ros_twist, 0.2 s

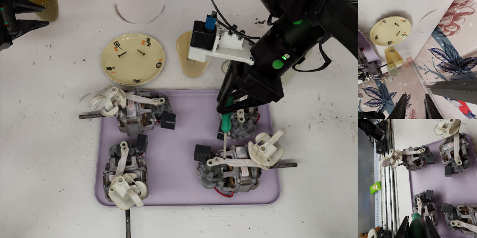R 270 -75 232, -26 55 -79, 92 -10 -37, 19. L 456 250 223, 50 -68 -54, 85 25 47, 22. Camera -2 1 728, 44 -1 -90, -1 -100 0

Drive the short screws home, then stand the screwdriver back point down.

right_twist: {linear: {x: -0.057, y: 0.013, z: 0.036}, angular: {x: 0.08, y: -0.58, z: 0.20}}
right_gripper: {position: 0.000}
left_twist: {linear: {x: 0.000, y: 0.000, z: 0.000}, angular: {x: 0.00, y: 0.00, z: 0.00}}
left_gripper: {position: 0.022}
